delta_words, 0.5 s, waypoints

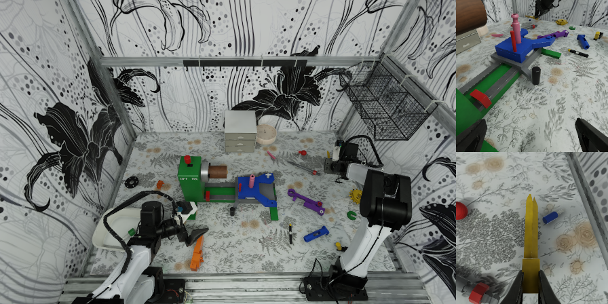R 482 829 612, 15 76 63, 98 -3 -20, 17. L -106 775 333, 82 37 44, 47 0 -88, 95. Camera 884, 0 77 64, 100 0 0

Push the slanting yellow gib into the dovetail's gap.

R left 1 up 8 near 2 tipaway 1 close 15 L tipaway 0 open 1
